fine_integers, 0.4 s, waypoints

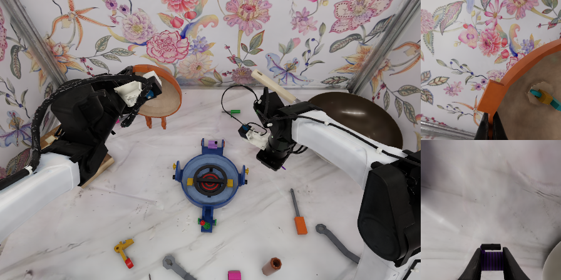R 382 -184 70, 18 -10 -98, 75 -62 20, 25. L 478 191 311, 98 -21 2, -7 -39 -92, 5. Camera 8 8 696, 58 -1 -81, 0 -100 1
38217,-18394,7031,26808,12663,1793,2505,47757,19129,31065,-14167,11714,-16616,481

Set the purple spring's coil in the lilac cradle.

41149,-11747,11597,27803,8886,7473,0,47775,19143,31087,-14166,11715,-16616,0
